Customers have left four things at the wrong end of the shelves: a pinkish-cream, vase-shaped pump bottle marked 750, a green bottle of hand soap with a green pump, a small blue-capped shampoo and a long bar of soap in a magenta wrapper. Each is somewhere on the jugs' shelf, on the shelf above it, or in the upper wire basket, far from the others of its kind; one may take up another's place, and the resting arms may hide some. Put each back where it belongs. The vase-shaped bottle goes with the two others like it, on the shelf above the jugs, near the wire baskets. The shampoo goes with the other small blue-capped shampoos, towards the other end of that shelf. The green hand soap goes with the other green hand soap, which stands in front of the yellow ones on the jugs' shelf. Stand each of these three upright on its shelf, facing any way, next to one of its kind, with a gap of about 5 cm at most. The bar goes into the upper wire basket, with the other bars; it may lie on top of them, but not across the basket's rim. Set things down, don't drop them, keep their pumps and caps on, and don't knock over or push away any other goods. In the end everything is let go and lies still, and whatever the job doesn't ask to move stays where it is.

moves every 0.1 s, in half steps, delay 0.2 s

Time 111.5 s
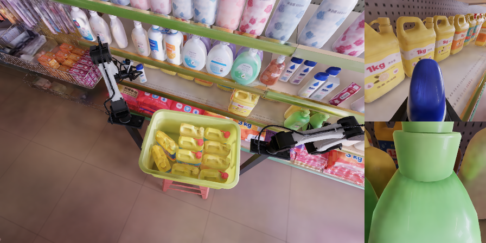C563 R717748371525514596597498475062 L432733471590513542543498410037

R504486499 L464496438507484504490
R504486499 L468498432506484507490
R504486499 L473504420500484506490
R502486499501498498520 L477502417498484507490
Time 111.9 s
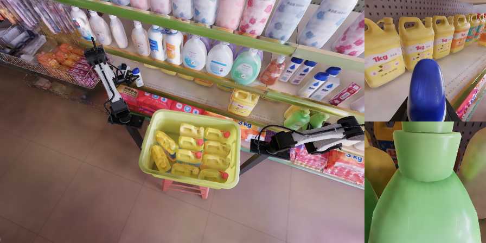C563 R717749370526515596597499474062 L427732460585514550551498414037

R502486501501498498520 L480498416498484507490
R502486501501498496517 L486498429498486507490
R509484502502498491500 L514486440498496501490
R509484502501498489500 L540476449498506494490
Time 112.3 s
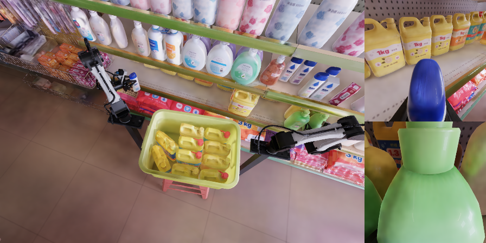C563 R716749370525516595596503474080 L424730447580516558558500419037

R506488500502498491500 L553466454499512490490
R502492487501500489500 L565460459499518488490
R498492471499502490500 L574456460498522484490
R494494464499504488500 L575454462496522480490
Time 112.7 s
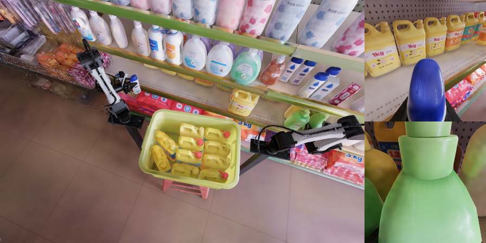C563 R716748370525516596597502475080 L430726441582517555555502417037

R489494441497512490500 L573452465494524479490
R482498428498516492500 L568448470495526483490
R481496424498518492500 L566444475498528484490
R477492426499518496494 L566444475496530487490
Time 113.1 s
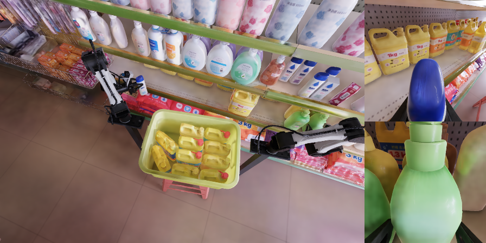C563 R715747363529515594595502470080 L443720434589514543544496410037

R472486429500518500494 L568448470492530488490
R469484434501516502500 L566452469490530488490
R471462448503510503500 L567454471491528492490
R471444463505504505500 L566454475490526494490
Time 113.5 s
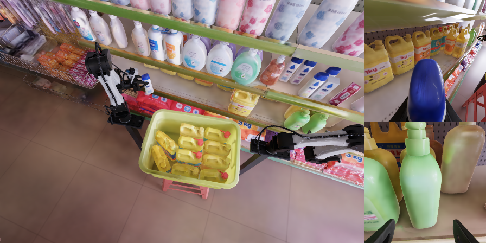C563 R712745351540516590591504459076 L454712430596511528528495404037

R472432475507500504500 L564456478493522498490
R466416483510498506500 L575444479496522499490
R459406487511496509500 L585438478496522501490
R452408493512496511500 L586432488498518501490
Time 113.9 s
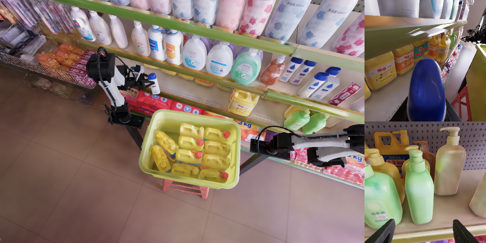C563 R710733345543513589590504456076 L466704423599508510510491401037

R453420497512498513500 L575430502501510498490
R447442503513498517500 L568434512501504498490
R443452506514498521500 L569430516503500495490
R443448506514500519500 L569428509506500492490
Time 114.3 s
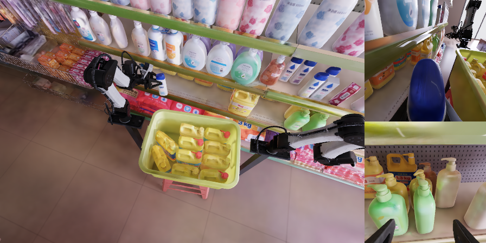C563 R704715344542509590591502458075 L479696415599508492493488401037

R446444507513500517500 L571428507506500490490
R443446510513500517500 L573428506503498489490
R443446512511500518500 L575424508502496487490
R445450511511500518500 L573424508504494484490
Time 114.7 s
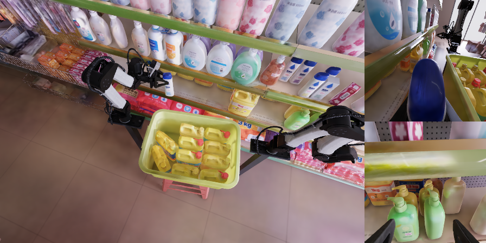C563 R697703346541506591591504459075 L490689409598506481482484403037

R444452516511498518500 L573422508503494482490
R441460519512498521500 L577422507503492480490
R443466520513498523500 L577424507501492481490
R443468527510494522500 L574430504499492482490
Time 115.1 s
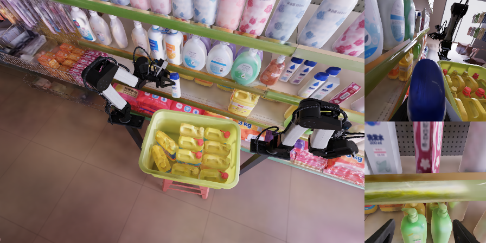C563 R688691349540503592592502460075 L500682402596502472473482405037

R441470533510490520500 L571434503497492482490
R443476535510490520500 L569438501497492482490
R439484542508484523500 L558446506499492482490
R440490544509482524500 L547454512499490484490
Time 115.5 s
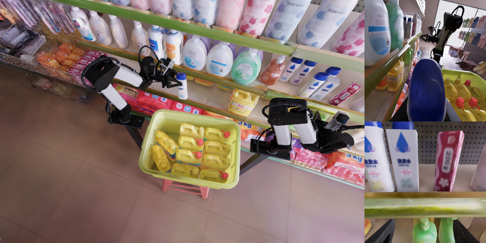C563 R678681353536501593593499464075 L509676395594498465465479409037

R441492542507482523500 L538460516502488485490
R439496540507480523500 L532462524504486484490
R436500539505478524500 L528462532506484484490
R438502538505476524500 L525464537506482486490
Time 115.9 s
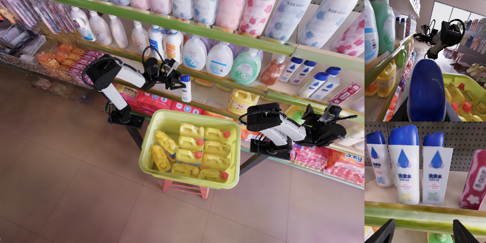C563 R667676360524500597597497476075 L512674390592497461461477411037

R437502535505474524500 L525464537506482486490
R436500533502472522500 L525464537506482486490
R436496531501472518500 L525464537506482486490
R434492531502472514500 L519470532506484486490
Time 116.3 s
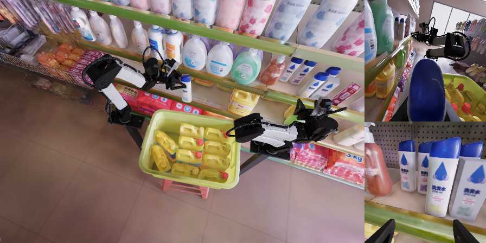C563 R653673367506499600600497494075 L513673391592496462462477410037

R435488533501472512500 L513480523506486490490
R446484530503476510500 L506488515502490493490
R452484530501480510500 L502492508501494496490
R457486531500482508500 L501494504
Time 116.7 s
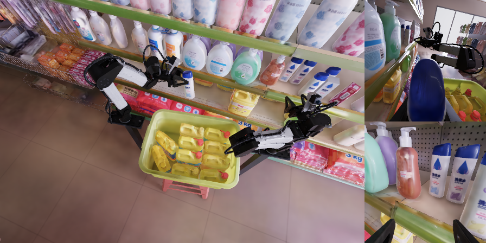C563 R638672372480499598598498520075 L515671395594493468467480408037

R452490535498480509500
R455498538496480507500
R455500538495482505500
R455500540493484504500
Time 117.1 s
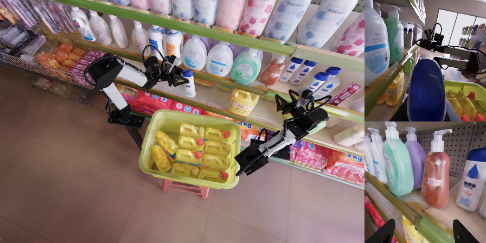C563 R624670375459497591591501541075 L515670395595491469468481407037

R451496541496484499500
R449492539497486497500
R447492540499488496500
R445490541500488494500
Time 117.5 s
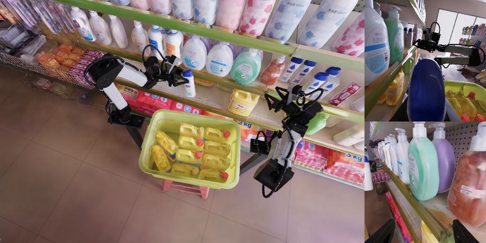C563 R611671378439499580579504561075 L515670395595491469468481407037

R473488537502500493500
R473482537506500492500
R460476536510498491500
R465476531510498493500
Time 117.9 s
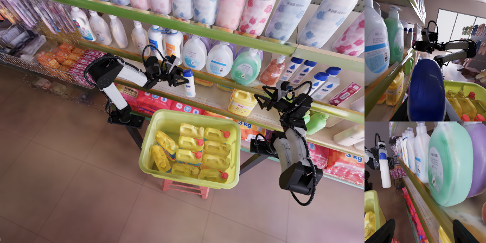C563 R601673380430503571571509570075 L515670395595491469468481407037

R459478532510498493500
R456476535510498493500
R462474534511498495500
R456474535511498495500
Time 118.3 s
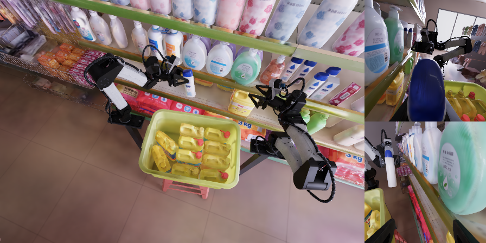C563 R590673381422506562562510577075 L515670395595491469468481407037

R450472535513498496500
R457470531513500496500
R452472535512500499500
R446474536510500499500
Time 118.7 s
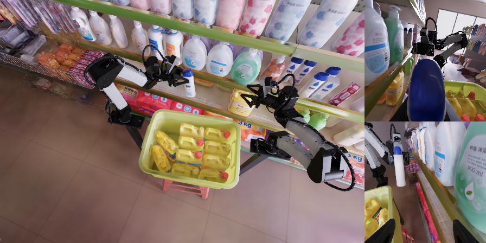C563 R580675381416510553554513583075 L515670395595491469468481407037

R454470534513500501500
R447472534511500501500
R441478535509500502500
R450470531511500503500
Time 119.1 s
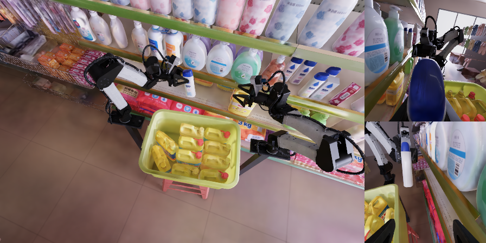C563 R572677383413514548550514586075 L515670395595491469468481407037

R443472533511502503500
R437474535509502504500
R445474532509502504500
R443478533507502504500
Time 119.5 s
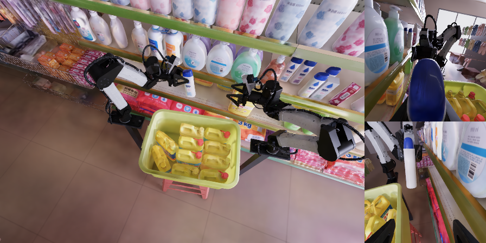C563 R562677383410516541543515589075 L515670395595491469468481407037

R435480535508502506500
R414484533505498505500
R411490531505500505500
R419486531508502506500
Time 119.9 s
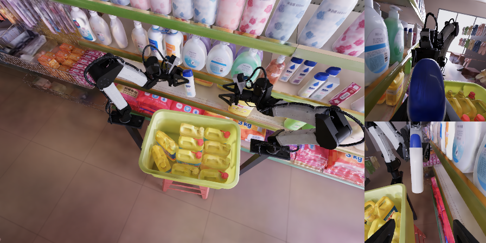C563 R551679383408518535538517591075 L515670395595491469468481407037

R430484532509504508500
R441484533509506508500
R457484533509508508500
R463486529509508508500
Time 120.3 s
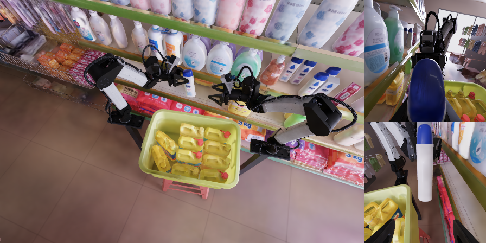C563 R540680384407520530534518592075 L515670395595491469468481407037

R466488528508508506500
R466490526508506506500
R468490526508506506500
R470490525508508506500
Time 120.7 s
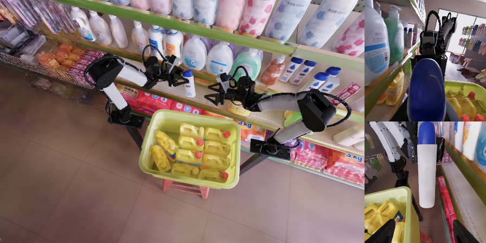C563 R536681384406520529533519593075 L515670395595491469468481407037

R471492523508506506500
R473494522508506506500
R475494522507506504500
R479492522507506504500
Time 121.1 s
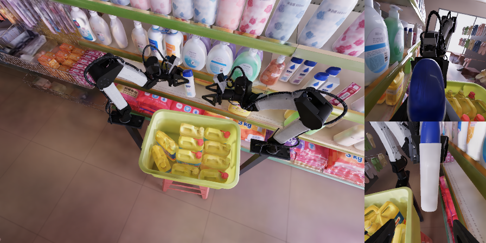C563 R533682384406520528532519593075 L515670395595491469468481407037

R481488522508508506500
R486492523507508504500
R486494523507508504500
R488494524507508504500
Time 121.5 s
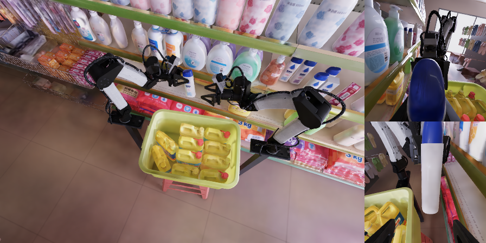C563 R532682384406520528531519593075 L515670395595491469468481407037

R488494524507508504500
R489492520507508504500
R493488512505504505500
R496488507505502505500
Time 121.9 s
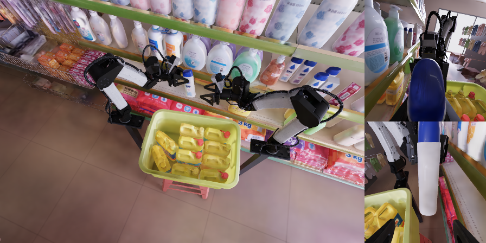C563 R531682386407519530533518593075 L515670395595491469468481407037

R499494504
hold
R502504499
R502506499
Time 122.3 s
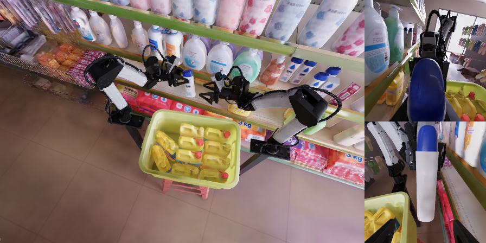C563 R530680387406516531534516593075 L515670395595491469468481407037

R502506499
R502506499
R502506499
R502504499
R502504499
R502504499
R501504498
R501504498
R499504498
R502504499
R499504498
R499504498
R489514499496496493500
R482524501494492487500
R457518516494494487500
R435506529497494488500
R440500523500496492500
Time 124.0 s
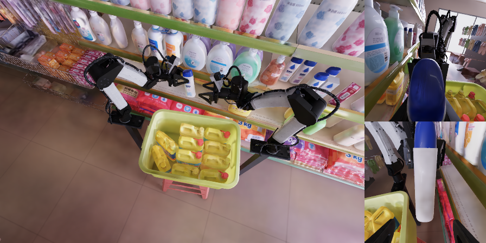C563 R528682389407519531534517592075 L515670395595491469468481407037

R448500515501496496500
R456506506
R459508508
R462506507499500498500
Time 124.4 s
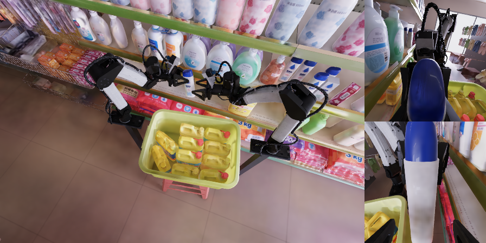C563 R519682392406520528532517593075 L515670395595491469468481407037

R471506506
R473506506
R480502504
R486498502
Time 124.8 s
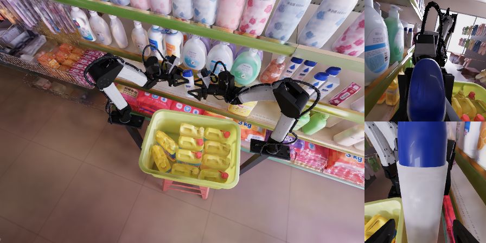C563 R515683393406520527531517594075 L515670395595491469468481407037

R492496500500500500460
R494494502499500498460
R494494500499500498460
R496494501499502498463
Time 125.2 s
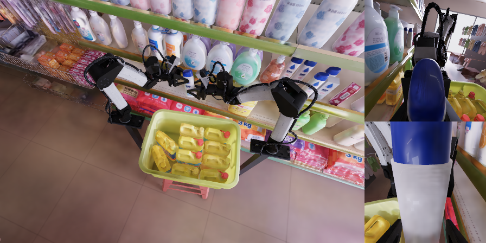C563 R514684393406521527531517594038 L515670395595492469468481407037

R496494501499502498463
R496494501499502498463
R496494501 L500500500502502499532
R496494501 L500500500502502499532
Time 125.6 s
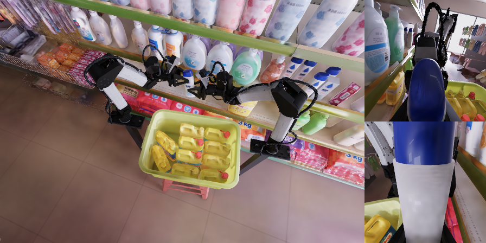C563 R514684393406521527531517594038 L515670395595492469468481407037

R496494501 L500500500500500500528
R494480502 L500508500
R492470502507498509490 L498512501
R495472504507498509490 L498512499
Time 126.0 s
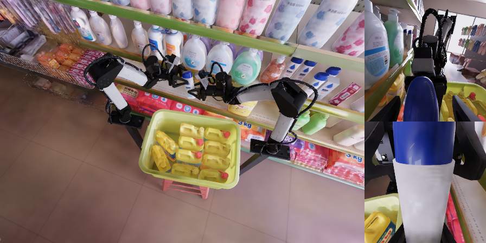C563 R514687393408526528533519593038 L515668395594490469467483407068

R496476501507498509490 L498512499
R498482501504498507490 L498512499
R498482501506498507490 L498510499
R498484501504498505490 L483514490497504505500
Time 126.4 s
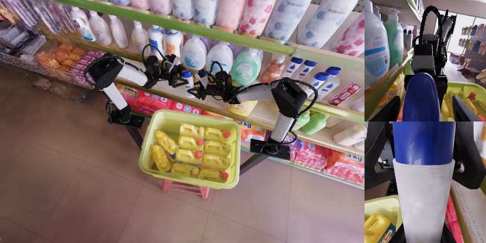C563 R514685393407525528533518593038 L515668395594490469467483407068

R500486500504498505490 L467518485497508505500
R500490500 L451514489499508502500
R500492500 L441500496501508498500
R518502499499506496490 L425488515505502495500
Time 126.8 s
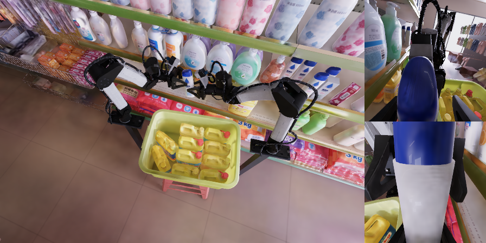C563 R513684394407523528533517593038 L513673393594493466465479409068

R534510496498514492490 L416484526507500494500
R534512496497516490490 L435484519507502494500
R555508495499524488490 L453486511507502494500
R569498495501532487490 L467492507505502496500
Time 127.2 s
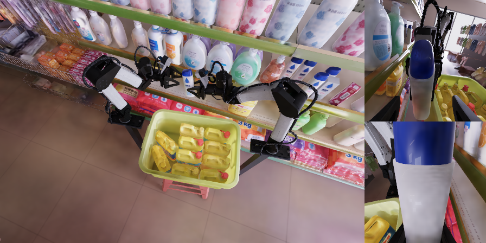C563 R515685394408523530534517592038 L502673399595492469468479408068

R588492488502540487490 L472496512
R598492485502544485490 L482498516502496499500
R604496485502546485490 L488498508
R609504488501548483490 L493500506
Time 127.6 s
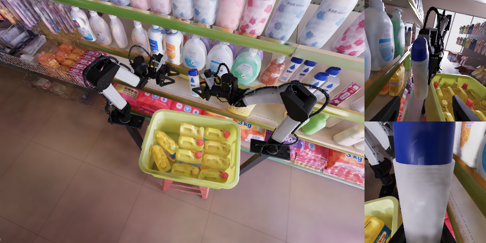C563 R524681392413523544547513587038 L499671400594492467466482408068

R613514489499550482490 L493500506
R613518489499550482490 L493500506
R615522488499550482490 L493500506
R616522490499550482490 L493500506
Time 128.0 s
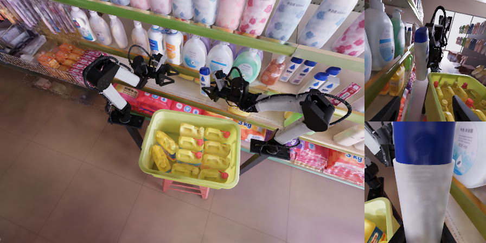C563 R537676390424522561564507577038 L498671400594492467466482408068

R618524489499550482490 L495500504
R620526489499552482490 L496500501
R621528486499550482490
R621532486498550480490
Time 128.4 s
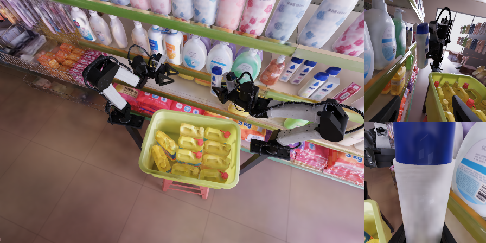C563 R550672387438520576577503563038 L498672401594492468467482407068

R623534488500550479490
R623536486500550479490
R624538483500552477490
R626536483500552477490
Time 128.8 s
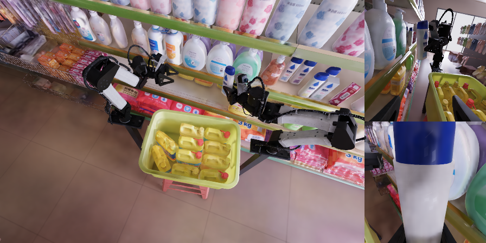C563 R564669385453517587588500547038 L498671401594492468467482407068

R622536484500550477490
R624538483499550475490
R626540483501552473490
R619542481501550473490
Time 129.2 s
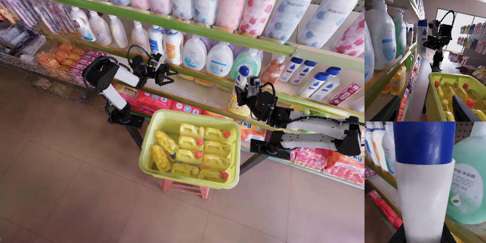C563 R578665382471512595595498530038 L498671401594492468467482407068

R621542480500550471490
R623542478501550466490
R617542479499548467490
R616540477498548465490
